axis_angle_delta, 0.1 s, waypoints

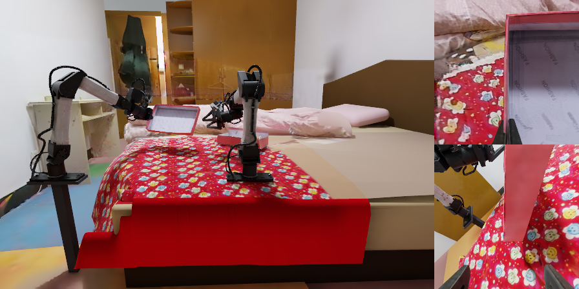R 306 -220 188, 10 95 -30, 73 -28 -63, 69. L 438 108 200, 86 -31 -40, -35 -94 -2, 2. Camera -961 -251 404, 97 -2 -26, -2 -100 0

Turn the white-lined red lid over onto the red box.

right position: 0.0 -0.1 0.0; rotation: 0.71 0.63 -0.31 0.2; gripper: 7.0
left position: 0.1 -0.1 0.9; rotation: -0.81 -0.55 0.20 1.5; gripper: 0.0
